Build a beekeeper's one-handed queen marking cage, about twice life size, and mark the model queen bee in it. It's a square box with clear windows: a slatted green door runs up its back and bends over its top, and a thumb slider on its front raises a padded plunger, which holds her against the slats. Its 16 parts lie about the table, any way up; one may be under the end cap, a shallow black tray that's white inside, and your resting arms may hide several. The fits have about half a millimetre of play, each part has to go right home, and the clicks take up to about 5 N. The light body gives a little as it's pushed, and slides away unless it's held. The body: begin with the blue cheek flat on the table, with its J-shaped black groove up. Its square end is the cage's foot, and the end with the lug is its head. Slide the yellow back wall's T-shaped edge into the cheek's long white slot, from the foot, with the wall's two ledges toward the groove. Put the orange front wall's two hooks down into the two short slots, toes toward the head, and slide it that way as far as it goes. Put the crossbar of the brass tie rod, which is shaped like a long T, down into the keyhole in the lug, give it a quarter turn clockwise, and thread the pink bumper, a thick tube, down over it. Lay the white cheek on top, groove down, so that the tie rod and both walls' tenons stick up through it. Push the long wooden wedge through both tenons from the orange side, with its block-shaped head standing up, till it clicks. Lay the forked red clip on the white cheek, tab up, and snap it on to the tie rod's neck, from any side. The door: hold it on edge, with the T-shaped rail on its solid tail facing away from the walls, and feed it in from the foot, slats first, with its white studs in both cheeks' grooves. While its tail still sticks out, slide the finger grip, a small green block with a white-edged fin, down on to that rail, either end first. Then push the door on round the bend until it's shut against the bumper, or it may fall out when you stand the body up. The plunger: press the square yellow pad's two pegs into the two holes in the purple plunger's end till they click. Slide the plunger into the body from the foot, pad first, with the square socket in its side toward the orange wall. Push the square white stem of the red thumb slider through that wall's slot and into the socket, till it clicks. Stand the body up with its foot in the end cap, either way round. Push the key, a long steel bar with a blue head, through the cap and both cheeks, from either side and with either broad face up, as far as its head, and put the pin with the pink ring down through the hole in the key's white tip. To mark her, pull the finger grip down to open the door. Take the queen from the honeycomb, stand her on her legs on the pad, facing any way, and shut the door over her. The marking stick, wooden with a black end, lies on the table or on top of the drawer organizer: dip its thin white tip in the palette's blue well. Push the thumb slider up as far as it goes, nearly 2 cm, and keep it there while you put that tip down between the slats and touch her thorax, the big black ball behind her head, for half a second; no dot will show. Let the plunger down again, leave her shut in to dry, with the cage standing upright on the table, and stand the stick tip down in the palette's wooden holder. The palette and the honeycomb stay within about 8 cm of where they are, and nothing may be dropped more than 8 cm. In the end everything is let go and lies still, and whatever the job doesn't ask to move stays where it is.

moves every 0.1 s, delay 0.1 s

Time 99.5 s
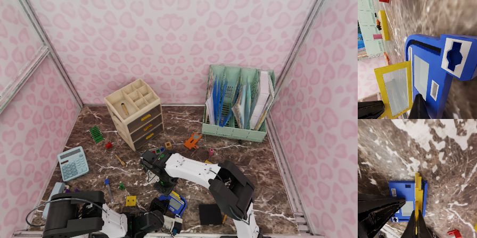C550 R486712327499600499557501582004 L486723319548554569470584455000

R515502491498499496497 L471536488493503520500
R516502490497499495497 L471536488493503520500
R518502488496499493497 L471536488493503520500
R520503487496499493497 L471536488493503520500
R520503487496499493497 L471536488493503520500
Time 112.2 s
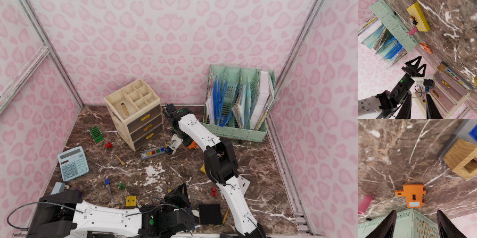C550 R506710387515596522425497566062 L502689323531540586432573491021

R503520498497499498500
R501515499
R501512499
R501509499
R500507499
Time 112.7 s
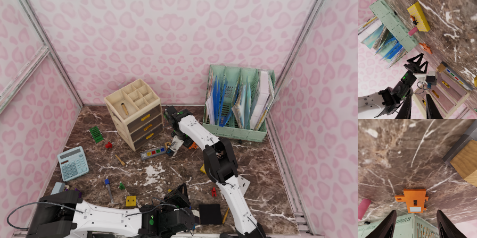C550 R507713387516596521424499565062 L502689323531540586433573490021

R500507499
R500506499
R501505499
R501504499
R501502499
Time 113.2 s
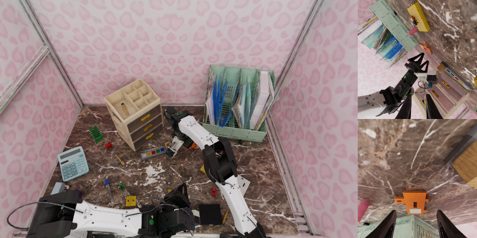C550 R507715387517596520424500565062 L502689323531540586433573490021

R501502498
R501502498
R501501498
hold
hold
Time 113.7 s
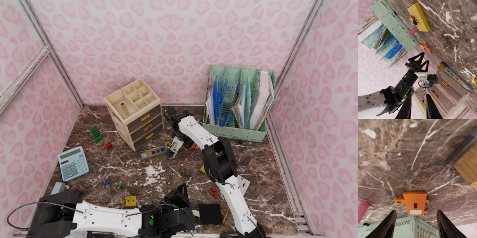C550 R507715387517597520424500565062 L502689323531540586433573490021

R501506500
R503513502
R502512502
R502511504
R501511505
R501513504
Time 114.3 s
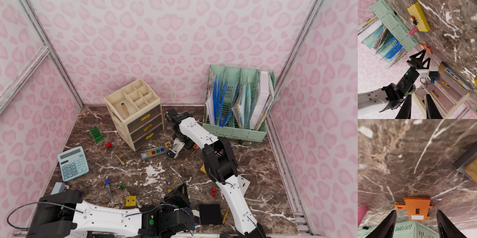C550 R508719387517597519424501565062 L502689323531540586433573490021

R500510504
R499509504
R499509503
R500510503
R500511503
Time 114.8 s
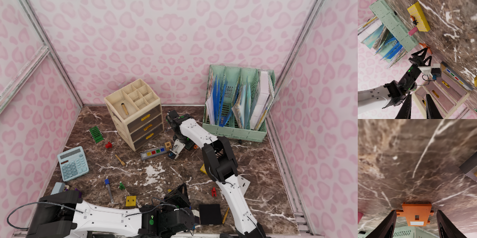C550 R509722388517597520424500565062 L502689323531540586433573490021

R500510503
R500507502
R499504501
R499502501
R499502500
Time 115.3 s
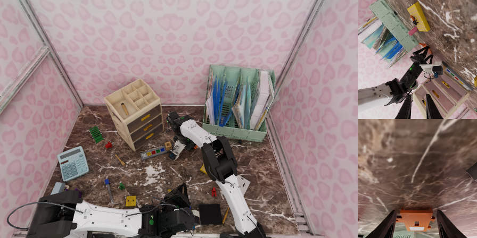C550 R509725389517596520424500565062 L502689323531540586433573490021

R500502500
R500502500
hold
hold
hold
R500500500500499500468
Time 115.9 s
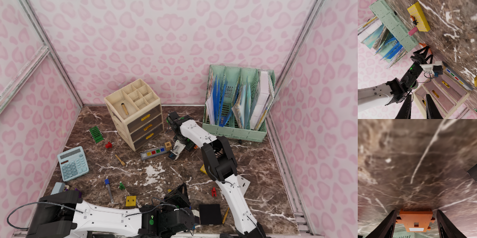C550 R509725389517596520424500565062 L502689323531540586433573490021

R500500500500499500468
R500500500500500500484
R500500500500500500487
R500500500500500500487
R500500500500500500487
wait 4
R500485500 L503505510500500500506
R500470499 L506509520500500500506
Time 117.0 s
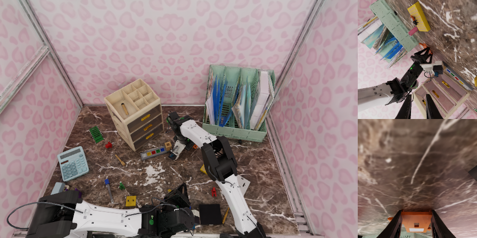C550 R509725389517596520424500565044 L502689323531540586433573490022

R500462499 L507511523
R495458489498505505490 L508516526
R491459475495509509490 L510519523
R492466475496509509490 L509516516
R490460471496513512490 L507511510
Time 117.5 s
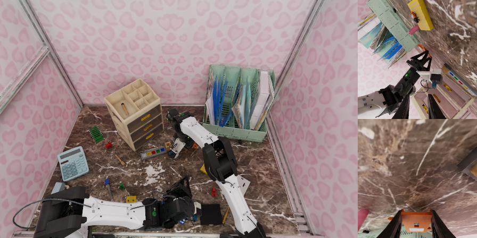C550 R509719386516598514426502567044 L504692331531540586434574490026

R489457466495516514490 L505506505
R486457460493519516490 L504506504
R484456456492520518490 L503507504
R482457455492521519490 L501507503
R481458454492521519490 L500505502
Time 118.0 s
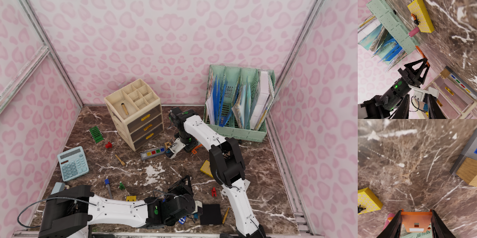C550 R507710374503600504440499580044 L505693332532540586433574491026

R479458454491521519490
R479458455491521519490
R479459456491521520490
R479459456491522520490
R479460460492521520490
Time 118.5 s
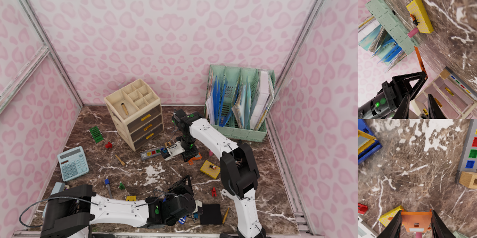C550 R503700358484599493462500592044 L505693333532540586433574491026

R478462466493519519490
R479466472495516517490
R483473481497511513490
R484476484497509511490
R486477486498508511490
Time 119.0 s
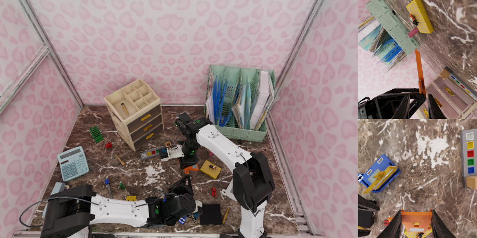C550 R499693347469594490480504598044 L505694333532540586433574491026

R487477485498507510490
R488475485499506510490
R487475487500506510490
R488477487500505509490
R489478487500505509490
